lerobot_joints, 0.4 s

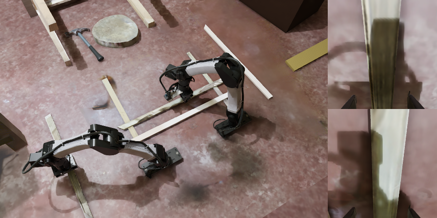R joints 30 105 66 -54 0 -59, 265 -65 39, -3 -2 -100, 100 0 -3, 55. L joints 67 133 110 -67 1 67, 173 633 39, 0 0 -100, 1 -100 0, 56. Camera -378 419 1292, 44 -24 -87, -49 -87 0
{"right_j1.pos": 30.3, "right_j2.pos": 104.7, "right_j3.pos": 66.4, "right_j4.pos": -54.2, "right_j5.pos": 0.3, "right_j6.pos": -59.3, "right_grip.pos": 60, "left_j1.pos": 67.4, "left_j2.pos": 133.0, "left_j3.pos": 109.6, "left_j4.pos": -67.3, "left_j5.pos": 0.7, "left_j6.pos": 67.1, "left_grip.pos": 61}

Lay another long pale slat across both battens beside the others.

{"right_j1.pos": 30.2, "right_j2.pos": 101.5, "right_j3.pos": 70.2, "right_j4.pos": -58.0, "right_j5.pos": 0.4, "right_j6.pos": -59.0, "right_grip.pos": 61, "left_j1.pos": 67.4, "left_j2.pos": 133.0, "left_j3.pos": 109.6, "left_j4.pos": -67.3, "left_j5.pos": 0.7, "left_j6.pos": 67.1, "left_grip.pos": 60}
